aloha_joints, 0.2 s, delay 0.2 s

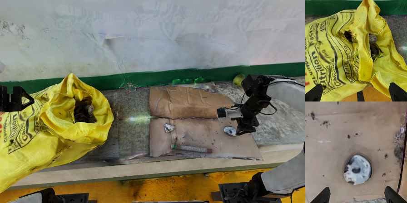R joints -7 99 66 -67 -4 -89, 257 -376 65, -16 10 -98, 98 -14 -17, 76. L joints 13 77 99 -84 7 10, 273 401 317, 48 -1 -88, 0 -100 1, 95. Camera 4 -2 692, 54 -2 -84, -6 -100 -2
[0.225, 1.336, 1.722, -1.473, 0.118, 0.183, 1.00, -0.116, 1.721, 1.147, -1.167, -0.078, -1.548, 0.81]

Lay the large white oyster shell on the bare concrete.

[0.225, 1.336, 1.722, -1.473, 0.118, 0.183, 1.00, -0.112, 1.728, 1.095, -1.087, -0.083, -1.613, 0.80]
